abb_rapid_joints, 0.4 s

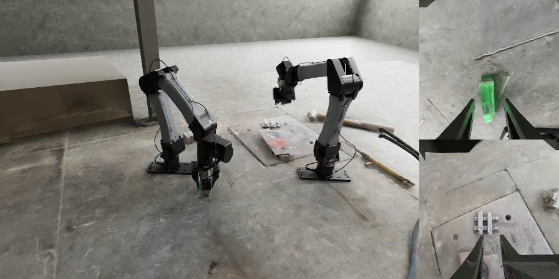R joints 24 89 68 -33 10 17, 384 -174 144, 59 7 -80, 7 -100 -4, 29. L joints -124 74 35 -49 4 48, -112 163 13, -7 1 -100, -14 99 2, 49. Camera -862 96 675, 85 6 -52, 7 -100 0
T_ROB_R: MoveAbsJ [23.8,89.2,68.0,-33.2,9.8,16.8], vmax, fine, tool0;
T_ROB_R: g_MoveTo 28.9;
T_ROB_L: MoveAbsJ [-124.0,74.0,35.2,-49.4,3.6,47.6], vmax, fine, tool0;
T_ROB_L: g_MoveTo 49.1;

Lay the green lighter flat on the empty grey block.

T_ROB_R: MoveAbsJ [23.5,88.3,67.1,-33.2,9.7,16.4], vmax, fine, tool0;
T_ROB_R: g_MoveTo 30.0;
T_ROB_L: MoveAbsJ [-123.9,74.1,35.2,-48.7,3.6,47.3], vmax, fine, tool0;
T_ROB_L: g_MoveTo 49.2;
